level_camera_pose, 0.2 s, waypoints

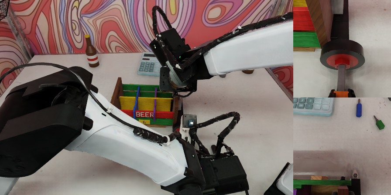R 83 383 482, 5 70 71, 100 1 -8, 10. L 89 468 310, 7 48 88, 100 2 -9, 14. Camera 495, -2 68 74, 100 3 0
R521596371505570571600501492010 L522617328507548588600502491014

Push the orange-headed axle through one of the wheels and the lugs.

R520596370504571570600501493000 L522616334508550586600500490000
